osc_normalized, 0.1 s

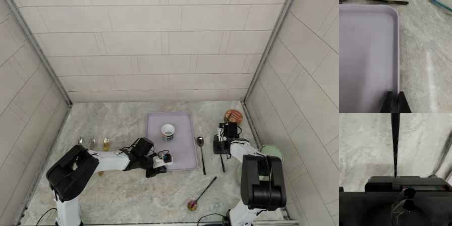R 372 -330 43, 47 1 -88, 1 100 1, 4. L 269 -42 18, 2 -69 -72, -100 -3 -1, 8. Camera -110 -64 889, 65 -1 -76, -2 -100 0

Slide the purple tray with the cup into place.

[0.000, 0.000, 0.000, 0.000, 0.000, 0.000, 1.00, -0.068, -0.058, 0.002, 0.008, -0.002, 0.139, 0.92]
